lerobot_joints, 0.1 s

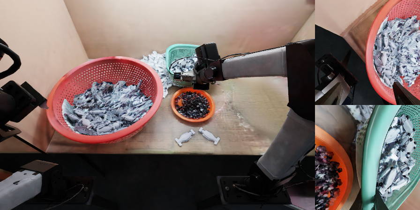R joints 20 104 62 -9 10 -72, 441 -181 83, 65 5 -76, 76 -5 64, 14. L joints -11 48 71 -95 -9 -62, 125 313 253, 34 10 -94, 76 -62 21, 78. Camera -80 -4 568, 61 0 -79, 0 -100 0
{"right_j1.pos": 20.1, "right_j2.pos": 104.4, "right_j3.pos": 62.3, "right_j4.pos": -8.7, "right_j5.pos": 10.3, "right_j6.pos": -72.1, "right_grip.pos": 15, "left_j1.pos": -10.5, "left_j2.pos": 48.2, "left_j3.pos": 71.4, "left_j4.pos": -94.8, "left_j5.pos": -9.2, "left_j6.pos": -62.1, "left_grip.pos": 85}

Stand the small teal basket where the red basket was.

{"right_j1.pos": 19.4, "right_j2.pos": 99.2, "right_j3.pos": 65.5, "right_j4.pos": -11.9, "right_j5.pos": 11.7, "right_j6.pos": -72.4, "right_grip.pos": 0, "left_j1.pos": -10.5, "left_j2.pos": 48.1, "left_j3.pos": 71.5, "left_j4.pos": -94.8, "left_j5.pos": -9.2, "left_j6.pos": -62.2, "left_grip.pos": 85}
